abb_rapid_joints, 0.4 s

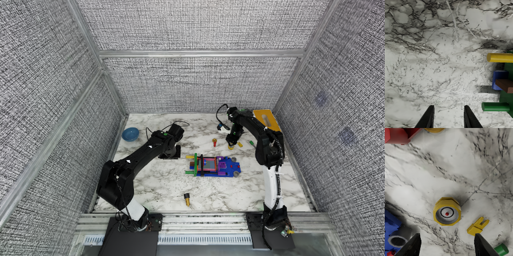R joints 14 131 114 -73 0 -42, 434 -196 69, 0 0 -100, 82 -57 0, 57. L joints -29 91 72 -58 -8 -28, 298 167 132, 24 1 -97, 0 -100 -1, 31. Camera -138 52 897, 64 0 -77, 0 -100 -1
T_ROB_R: MoveAbsJ [14.1,131.3,114.3,-72.7,0.1,-41.6], vmax, fine, tool0;
T_ROB_R: g_MoveTo 57.4;
T_ROB_L: MoveAbsJ [-28.7,91.3,71.9,-58.2,-7.5,-28.2], vmax, fine, tool0;
T_ROB_L: g_MoveTo 30.8;

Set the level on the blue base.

T_ROB_R: MoveAbsJ [13.6,132.1,105.8,-62.4,-0.8,-42.7], vmax, fine, tool0;
T_ROB_R: g_MoveTo 58.1;
T_ROB_L: g_MoveTo 31.8;
